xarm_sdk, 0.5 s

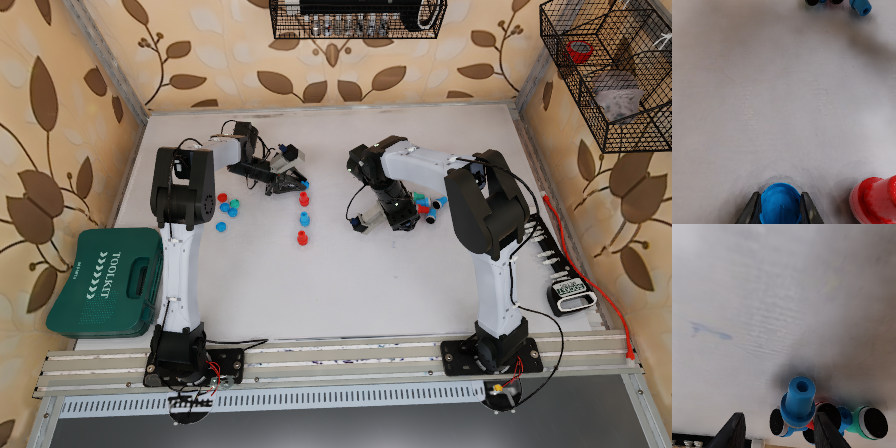R 318 -166 39, 4 -39 -92, 97 24 -6, 44. L 460 90 13, -4 -87 -48, -100 4 1, 25. Camera -174 10 831, 52 -1 -85, -3 -100 -1
right.set_servo_cartesian([318.3, -166.2, 38.5, -176.1, 23.0, 105.4])
right.set_gripper_position(359)
left.set_servo_cartesian([460.3, 90.3, 13.1, 178.6, -61.1, -90.8])
left.set_gripper_position(202)

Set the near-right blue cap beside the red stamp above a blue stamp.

right.set_servo_cartesian([327.2, -164.1, 56.0, -179.3, 22.0, 105.8])
right.set_gripper_position(367)
left.set_servo_cartesian([460.2, 90.2, 13.1, 178.8, -60.8, -91.0])
left.set_gripper_position(157)
